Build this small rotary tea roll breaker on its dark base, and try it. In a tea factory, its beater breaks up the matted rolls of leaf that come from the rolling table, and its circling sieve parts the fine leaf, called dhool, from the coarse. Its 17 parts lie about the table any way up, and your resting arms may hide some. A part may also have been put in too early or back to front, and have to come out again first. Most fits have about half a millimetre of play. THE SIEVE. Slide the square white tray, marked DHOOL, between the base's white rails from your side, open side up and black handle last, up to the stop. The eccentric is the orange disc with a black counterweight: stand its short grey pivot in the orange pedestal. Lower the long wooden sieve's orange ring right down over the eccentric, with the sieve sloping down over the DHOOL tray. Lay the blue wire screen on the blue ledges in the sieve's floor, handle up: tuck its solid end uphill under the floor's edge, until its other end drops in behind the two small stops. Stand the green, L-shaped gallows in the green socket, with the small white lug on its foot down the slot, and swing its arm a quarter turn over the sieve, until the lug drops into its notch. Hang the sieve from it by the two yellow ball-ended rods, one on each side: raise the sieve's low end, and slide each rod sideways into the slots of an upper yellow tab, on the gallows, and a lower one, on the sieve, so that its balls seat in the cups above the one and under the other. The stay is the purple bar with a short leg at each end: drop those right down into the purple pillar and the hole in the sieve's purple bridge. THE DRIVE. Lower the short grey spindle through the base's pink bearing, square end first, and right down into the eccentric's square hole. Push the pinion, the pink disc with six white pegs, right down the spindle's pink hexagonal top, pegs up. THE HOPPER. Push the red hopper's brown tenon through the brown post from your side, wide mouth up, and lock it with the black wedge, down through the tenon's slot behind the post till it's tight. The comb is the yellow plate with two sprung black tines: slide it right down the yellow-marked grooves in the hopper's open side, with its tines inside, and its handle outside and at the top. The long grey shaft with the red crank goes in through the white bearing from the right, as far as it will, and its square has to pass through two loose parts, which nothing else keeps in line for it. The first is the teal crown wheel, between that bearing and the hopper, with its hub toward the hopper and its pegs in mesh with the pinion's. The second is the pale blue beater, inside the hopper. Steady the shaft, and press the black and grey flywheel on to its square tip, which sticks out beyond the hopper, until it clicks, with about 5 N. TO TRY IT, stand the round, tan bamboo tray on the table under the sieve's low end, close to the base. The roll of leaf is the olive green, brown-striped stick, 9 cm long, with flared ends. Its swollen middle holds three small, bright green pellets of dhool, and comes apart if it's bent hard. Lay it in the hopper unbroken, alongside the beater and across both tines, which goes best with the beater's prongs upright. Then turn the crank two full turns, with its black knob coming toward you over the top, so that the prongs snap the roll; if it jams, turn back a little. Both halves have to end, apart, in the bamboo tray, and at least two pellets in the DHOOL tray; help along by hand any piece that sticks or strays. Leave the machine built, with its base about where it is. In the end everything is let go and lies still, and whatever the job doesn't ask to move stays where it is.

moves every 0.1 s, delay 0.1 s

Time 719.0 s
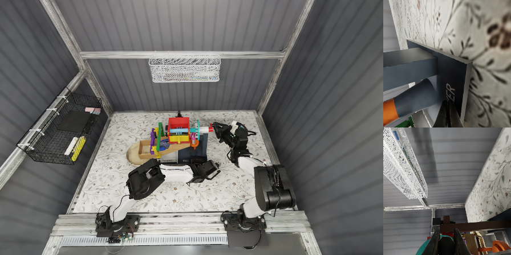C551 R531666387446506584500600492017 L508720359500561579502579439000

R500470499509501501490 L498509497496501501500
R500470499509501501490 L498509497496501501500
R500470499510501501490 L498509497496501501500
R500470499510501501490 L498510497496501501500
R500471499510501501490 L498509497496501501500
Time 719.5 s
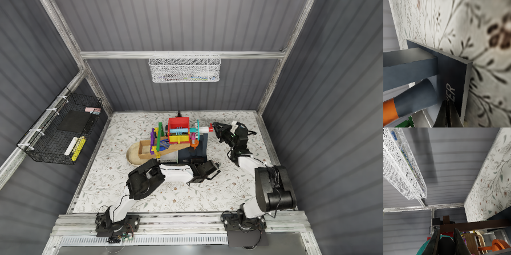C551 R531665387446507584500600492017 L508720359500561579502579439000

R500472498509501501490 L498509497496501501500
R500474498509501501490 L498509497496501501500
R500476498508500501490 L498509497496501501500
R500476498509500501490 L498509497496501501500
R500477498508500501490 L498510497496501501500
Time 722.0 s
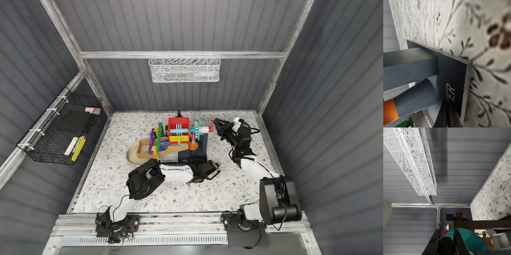C551 R531654383447500585500600500017 L508720359500561579502579439000

R501496488 L498509497496501501500
R500497490 L498510497496501501500
R500498492 L498509497496501501500
R500499493 L498509497496501501500
R500499493 L498510497496501501500
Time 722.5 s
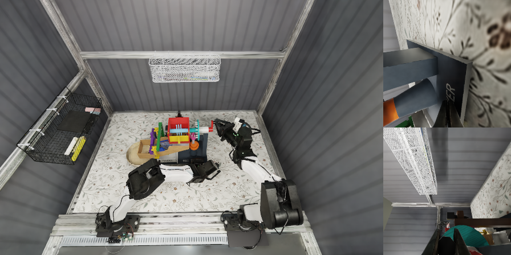C551 R531653382447500584500600500017 L508720359500561579502579439000

R500499493 L498509497496501501500
R500500495 L498509497496501501500
R500500497 L498510497496501501500
L498509497496501501500
L498509497496501501500
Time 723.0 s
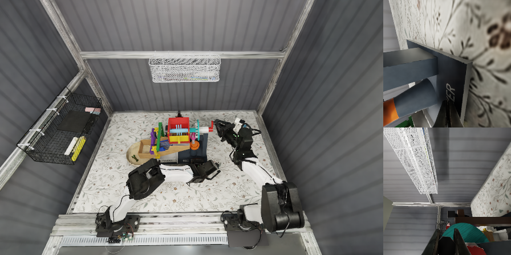C551 R531653380447500585500600500017 L508720359500561579502579439000

L498509497496501501500
L498509497496501501500
L498509497496501501500
L498509497496501501500
L498509497496501501500
L498509497496501501500
R500501493 L498509497496501501500
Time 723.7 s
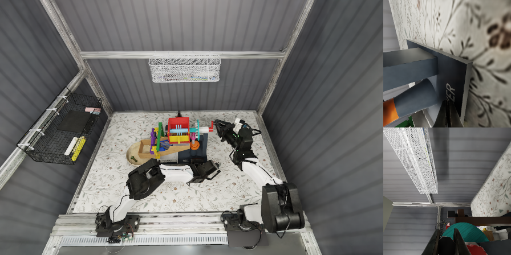C551 R531652380447500585500600500017 L508720359500561579502579439000

R500501487 L498509497496501501500
R501501488 L498509497496501501500
R501503488 L498509497496501501500
R500505489 L498509497496501501500
R500505488 L498509497496501501500
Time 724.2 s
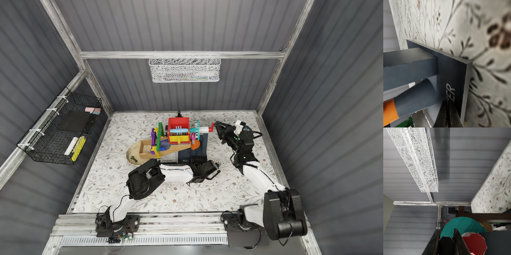C551 R531652375447499585500600501017 L508720359500561579502579439000

R500505492 L498509497496501501500
R500506493 L498509497496501501500
R500507493 L498509497496501501500
R500508492 L498509497496501501500
R500508491 L498509496496501501500
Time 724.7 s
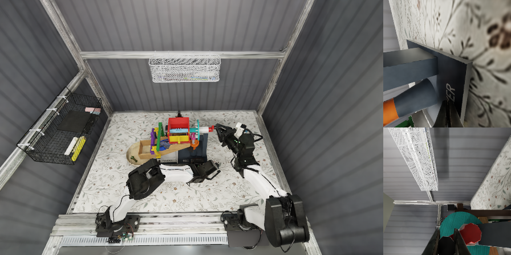C551 R531653373447500585500600500017 L508720359500561579502579439000

R500508493 L498509497496501501500
R500507495 L498509497496501501500
R500506497 L498509497496501501500
R500505497 L498509497496501501500
R500505497 L498509497496501502500
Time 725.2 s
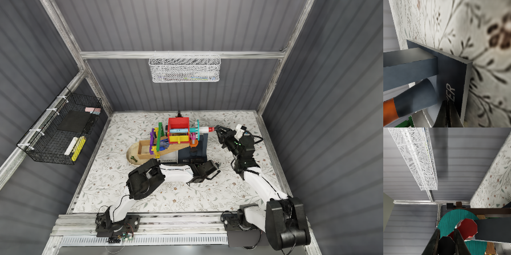C551 R531654371447500585500600500017 L508720359500561579502579439000

R500505497 L498509497496501501500
R500505497 L498509497496501501500
R500505497 L498509497496501501500
R500505498 L498509497496501501500
R500505498 L498509497496501501500
R500505498 L498509497496501501500
R500505498 L498509497496501501500
R500505498 L498509497496501501500
R500505498 L498509497496501501500
R500509494 L498509497496501501500
R500513492 L498510497496501501500
R500515490 L498510497496501501500
R500513493 L498509497496501501500
R500513495 L498509497496501501500
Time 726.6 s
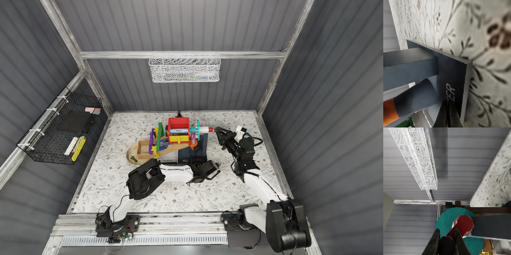C551 R532655370448499585500600501016 L508720359500561579502579439000

R500515495 L498509497496501501500
R500518494 L498509497496501501500
R500519494 L498510497496501501500
R500519494497499500490 L498509497496501501500
R499518495497499500490 L498509497496501501500
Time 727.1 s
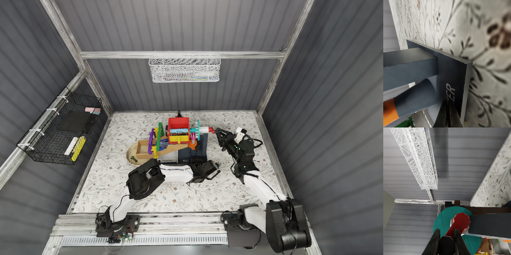C551 R532657369448497586499600503016 L508720359500561579502579439000

R499517496496498500490 L498509497496501501500
R499516496496498499490 L498509496496501501500
R499516497496498499490 L498509497496501501500
R499516497496498499490 L498510497496501501500
R499516497496498499490 L498509497496501501500
R499516497496498499490 L498509497496501501500
R499516497496498499490 L498509497496501501500
R499516497496498499490 L498510496496501501500
R499516497496498499490 L498509497496501501500
R499516497496498499490 L498509497496501501500
R499516497496498499490 L498509497496501501500
R499516497496498499490 L498509497496501501500
R499509500496498499490 L498509497496501501500
R499503503496498499490 L498510497496501501500
R499497508496498499490 L498509497496501501500
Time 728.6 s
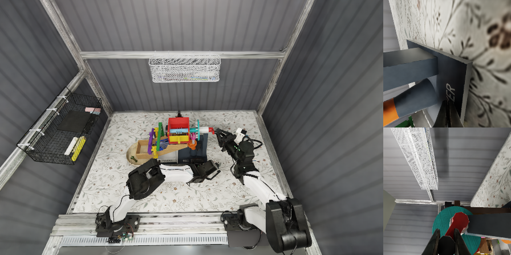C551 R532657368449496586499600504016 L508720359500561579502579439000

R498491512496498499490 L498509497496501501500
R498493511496498499490 L498509497496501501500
R499496508497497499490 L498509497496501501500
R499498506498497499490 L498509497496501501500
R498499506 L498509497496501501500
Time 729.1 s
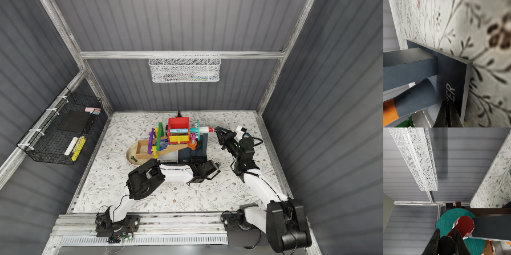C551 R532655370449499586499600501016 L508720359500561579502579439000

R497499505499497500490 L498509497496501501500
R497499505499497500490 L498509497496501501500
R497500504499497500490 L498509497496501501500
R497501502499497500490 L498509497496501501500
R497502500 L498509497496501501500
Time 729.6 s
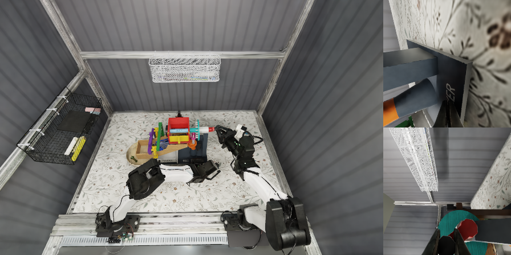C551 R532654371449499586499600501016 L508720359500561579502579439000

R497503500 L498509497496501501500
R497503500 L498509497496501501500
R498503499 L498509497496501501500
R498503499 L498509497496501501500
R499503500 L498509497496501501500
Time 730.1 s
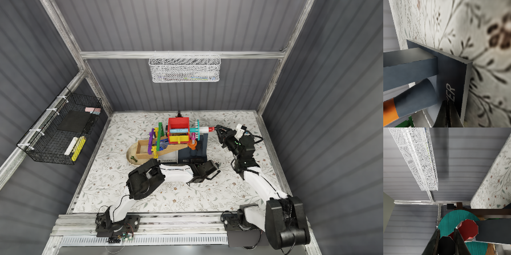C551 R532654372448499585499600501016 L508720359500561579502579439000

R499503500 L498509497496501501500
R499503500 L498509497496501501500
R499503500 L498509497496501501500
R499508495 L498509497496501501500
R500512492 L498509497496501501500
R500515490 L498509497496501501500
R500518489 L498509497496501501500
R500520489 L498509497496501501500
R500522489497500500490 L498509497496501501500
R500524489496500499490 L498509497496501501500
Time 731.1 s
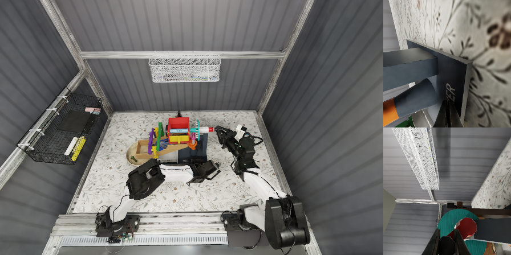C551 R532654370447496585499600504016 L508720359500561579502579439000

R500526489495500499490 L498510496496501501500
R499526490495500499490 L498510497496501501500
R499525491494500499490 L498509497496501501500
R499524492494500499490 L498509497496501501500
R499524492493500499490 L498509497496501501500
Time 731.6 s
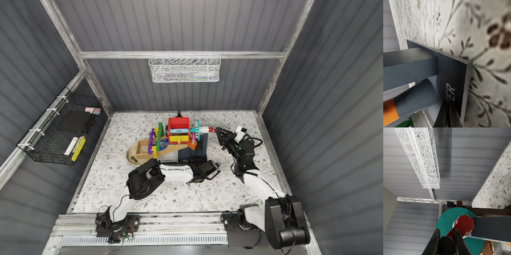C551 R532655370447495585499600506016 L508720359500561579502579439000

R499524493493500499490 L498509497496501501500
R499524493493500499490 L498509497496501501500
R499522494494500499490 L498509497496501501500
R499518496494500499490 L498509497496501501500
R499517497494500499490 L498510497496501501500
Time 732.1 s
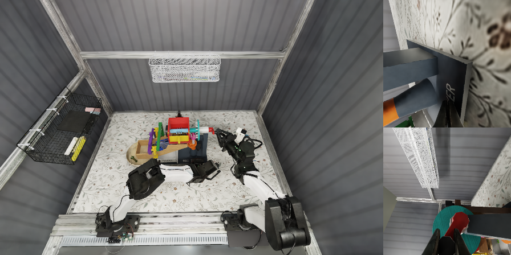C551 R532657368447495585499600505016 L508720359500561579502579439000

R499516498494500499490 L498509497496501501500
R499516498494500499490 L498509497496501501500
R499516498494500499490 L498509497496501501500
R499516498494500499490 L498509497496501501500
R499515498494500499490 L498509497496501501500
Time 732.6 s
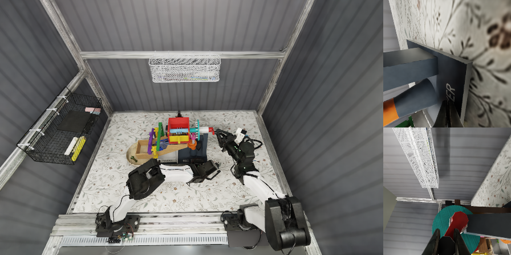C551 R532657368447495585499600505016 L508720359500561579502579439000

R499515498494500499490 L498510497496501501500
R499515498494500499490 L498509496496501501500
R499515498494500499490 L498509497496501501500
R499515498494500499490 L498509497496501501500
R499515498494500499490 L498509497496501501500
R499515498494500499490 L498509497496501501500
R499515498494500499490 L498509497496501501500
R499515498494500499490 L498509497496501501500
R499515498494500499490 L498509497496501501500
R499510500494500499490 L498509497496501501500
R499505502494500499490 L498509497496501501500
R499500505495500499490 L498509497496501501500
R499494507495500499490 L498509497496501501500
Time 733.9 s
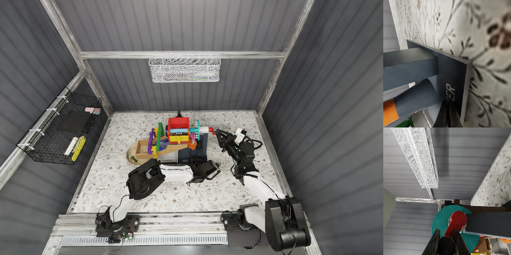C551 R532657368447496585499600504016 L508720359500561579502579439000

R499490511496500499490 L498509497496501501500
R499488514497500499490 L498509497496501501500
R499492511 L498509497496501501500
R500494509 L498509497496501501500
R500496507 L498509497496501501500
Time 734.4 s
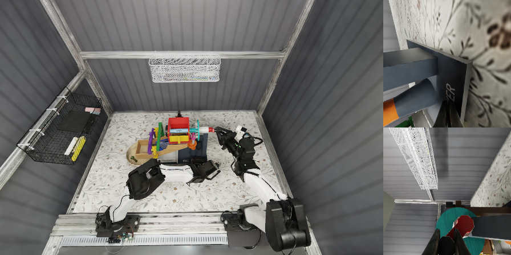C551 R532655370447498585499600501016 L508720359500561579502579439000

R500497507 L498509497496501501500
R500496507 L498509497496501501500
R500496507 L498509497496501501500
R500498506 L498510497496501501500
R500500504 L498509497496501501500
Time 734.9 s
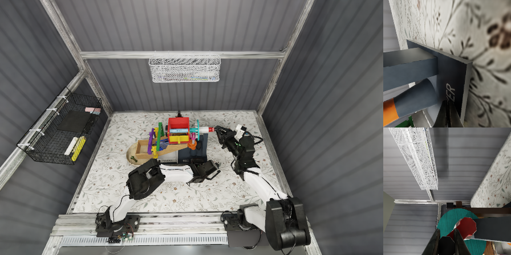C551 R531654371447499585499600501016 L508720359500561579502579439000

R501500502 L498509497496501501500
R501500502 L498510497496501501500
L498509497496501501500
L498510497496501501500
L498509497496501501500
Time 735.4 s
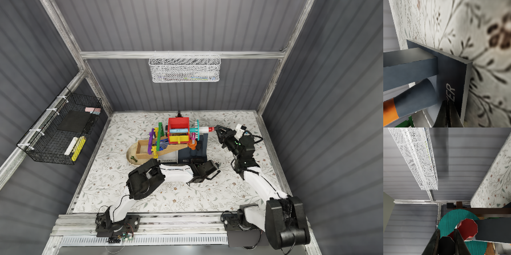C551 R531654372447499585499600501016 L508720359500561579502579439000

R501505497 L498509497496501501500
R501509493 L498509497496501501500
R501513491 L498509497496501501500
R501517489 L498509497496501501500
R501519488 L498509497496501501500
R501518489 L498509497496501501500
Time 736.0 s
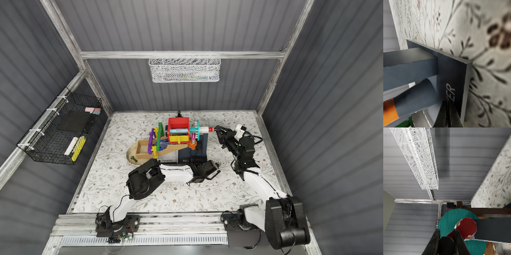C551 R531654371447498585499600502016 L508720359500561579502579439000

R501520491 L498509497496501501500
R501521491497501500490 L498510497496501501500
R501524491497501500490 L498509497496501501500
R501525492496501500490 L498509497496501501500
R501524493495501500490 L498509497496501501500
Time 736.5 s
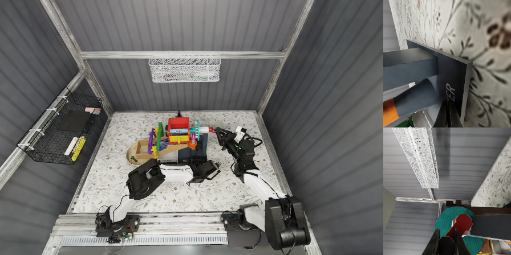C551 R531656369447495584499600505016 L508720359500561579502579439000

R500523494495501500490 L498509497496501501500
R500522495495501499490 L498509497496501501500
R500522495495501500490 L498509497496501501500
R500522495494501500490 L498509497496501501500
R500522495494501500490 L498509497496501501500
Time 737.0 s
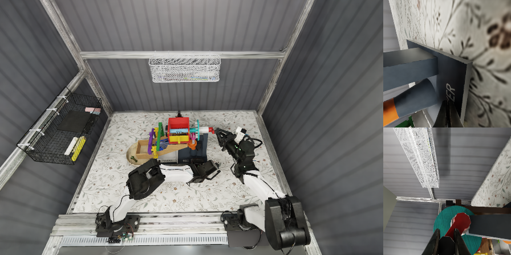C551 R531657368447495584499600506016 L508720359500561579502579439000

R501520496494501499490 L498509497496501501500
R501519497494501499490 L498509497496501501500
R501517498494501499490 L498509497496501501500
R501513500495501500490 L498509497496501501500
R501510500495500500490 L498509497496501501500
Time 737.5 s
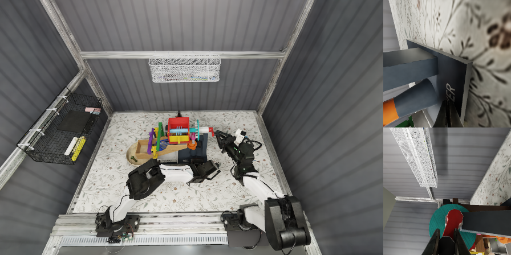C551 R531659367447496585499600504016 L508720359500561579502579439000

R500509501496500500490 L498509497496501501500
R501508501496500500490 L498510497496501501500
R501507501497500500490 L498509497496501501500
R500507501497500500490 L498509496496501501500
R500507501497500500490 L498509497496501501500
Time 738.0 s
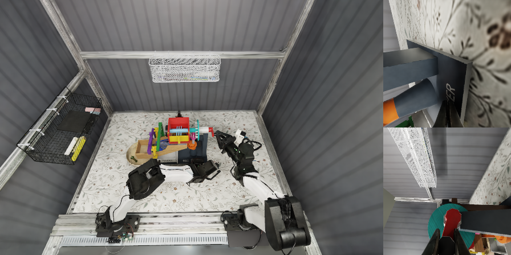C551 R531660367447497585499600503016 L508720359500561579502579439000

R500507501497500499490 L498509497496501501500
R500506501 L498509497496501501500
R500506501 L498509497496501501500
R500505501 L498509497496501501500
R500504501 L498509497496501501500
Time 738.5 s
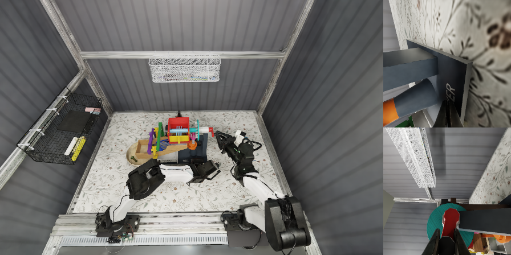C551 R531660367447498585499600502016 L508720359500561579502579439000

R500504501 L498509496496501501500
R500504501 L498509497496501501500
R500503501 L498509497496501501500
R500503501 L498510497496501501500
R500503501 L498510497496501501500
R500503501 L498509497496501501500
R500503501 L498509497496501501500
R500503501 L498509497496501501500
R500503501 L498509497496501501500
R500508501 L498509497496501501500
R500513502 L498509496496501501500
R500517503 L498509497496501501500
R500519504 L498509497496501501500
R500517504 L498510497496501501500
R500518505 L498509497496501501500
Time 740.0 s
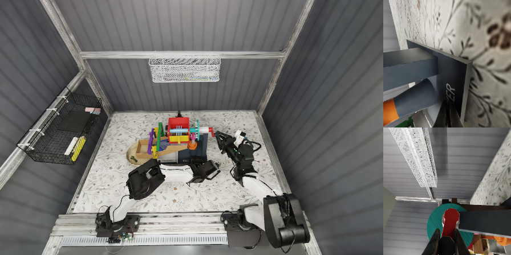C551 R531661367447494584499600506016 L508720359500561579502579439000

R500520506496501499490 L498509497496501501500
R500523508495501499490 L498510496496501501500
R500524508493501499490 L498509497496501501500
R500524508492501499490 L498509497496501501500
R500524508491501499490 L498509497496501501500
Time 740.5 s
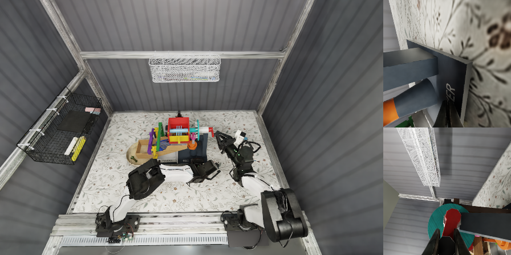C551 R531660367447489584498599511016 L508720359500561579502579439000

R500524508490501499490 L498509497496501501500
R500524508490501499490 L498509497496501501500
R500524508490501499490 L498509497496501501500
R500524508490501499490 L498509497496501501500
R500524508490501499490 L498509497496501501500
R500524508490501499490 L498510497496501501500
R500524508490501499490 L498509497496501501500
R500524508490501499490 L498509497496501501500
R500524508490501499490 L498509497496501501500
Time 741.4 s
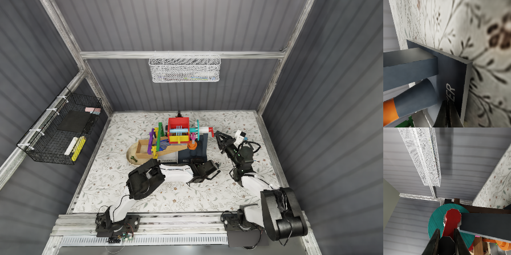C551 R531660367446489584498599512016 L508720359500561579502579439000

R500524508490501499490 L498509497496501501500
R500524508490501499490 L498509497496501501500
R500500500500500500490 L498510497496501501500
L498509497496501501500
L498509497496501501500
R500505502 L498509497496501501500
R500505502 L498509497496501501500
R500505502 L498509497496501501500
R500505502 L498509497496501501500
R500505502 L498510497496501501500
R500505502 L498509497496501501500
R500504501 L498509497496501501500
R500501500500500500490 L498510497496501501500
R500500500 L498509497496501501500
L498509497496501501500
L498510497496501501500
L498509497496501501500
L498509497496501501500
L498509497496501501500
L498509497496501501500
L498509497496501501500
L498509497496501501500
L498510496496501501500
L498510496496501501500
L498509497496501501500
L498509497496501501500
L498510497496501501500
L498509497496501501500
R500500501498500500490 L498509497496501501500
R500499501496500499490 L498509497496501501500
R500497501495500499490 L498509497496501501500
R500496501494500499490 L498509497496501501500
R500496502494500499490 L498510497496501501500
R500494502494501499490 L498509497496501501500
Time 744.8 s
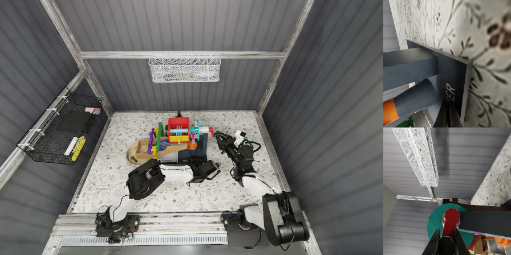C551 R531661367446494584499600506016 L508720359500561579502579439000

R500490504496501499490 L498509497496501501500
R500486505497501499490 L498509497496501501500
R500486505 L498509496496501501500
R500485505 L498510497496501501500
R500485505504501500490 L498509497496501501500
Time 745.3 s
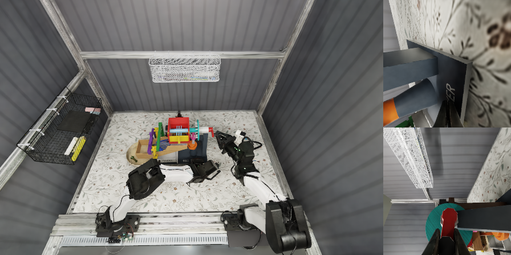C551 R531661367446502584499600497016 L508720359500561579502579439000

R500485505504501500490 L498509497496501501500
R500485505505501500490 L498509497496501501500
R500485505505501500490 L498510497496501501500
R500485505505501500490 L498510497496501501500
R500485505505501500490 L498509497496501501500
R500485505505501500490 L498509497496501501500
R500485505505501500490 L498510497496501501500
R500485505505501500490 L498509497496501501500
R500485505505501500490 L498510496496501501500
R500485505505501500490 L498509497496501501500
R500493503505501500490 L498509497496501501500
R500501502505501500490 L498509497496501501500
R500507502505501500490 L498509497496501501500
R500511502504501500490 L498509497496501501500
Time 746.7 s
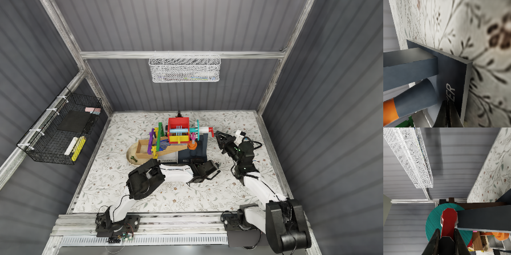C551 R531661367446500584499600499016 L508720359500561579502579439000

R500513503 L498509496496501501500
R500504503504501500490 L498509497496501501500
R500497502506500500490 L498510497496501501500
R500497502506500500490 L498509497496501501500
R500499503505500500490 L498509497496501501500
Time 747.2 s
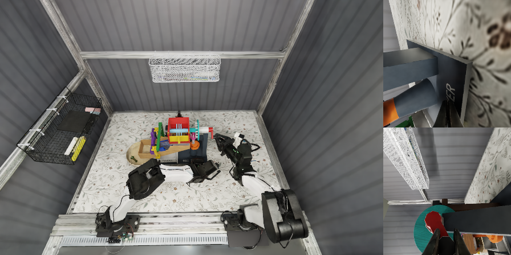C551 R531668368447502585499600497016 L508720359500561579502579439000

R500500504505500500490 L498509497496501501500
R500501504504500500490 L498509497496501501500
R500501504504500499490 L498509497496501501500
R500499502503500499490 L498509497496501501500
R500497500503500499490 L498509497496501501500
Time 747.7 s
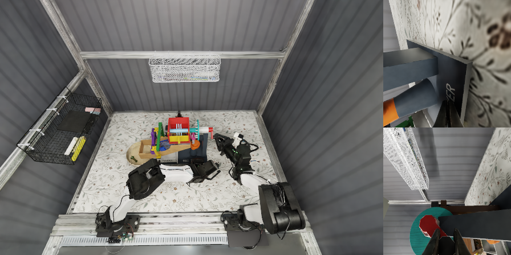C551 R531669370447501585499600498016 L508720359500561579502579439000

R500497500 L498509497496501501500
R500497500 L498509497496501501500
R500497500 L498510496496501501500
R500497500 L498509497496501501500
R500497500 L498509497496501501500
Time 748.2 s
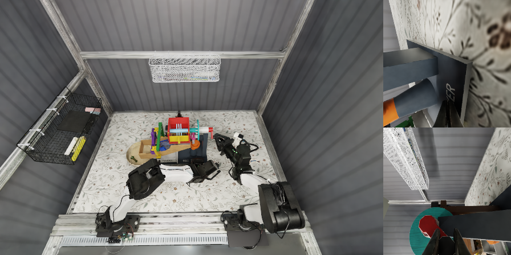C551 R531669370447501585499600499016 L508720359500561579502579439000

R500497500 L498509497496501501500
R500497500 L498510497496501501500
R500497500 L498510497496501501500
R500497500 L498509497496501501500
R500497500 L498509497496501501500
R500497500 L498509497496501501500
R500500504 L498509497496501501500
R499504508 L498509497496501501500
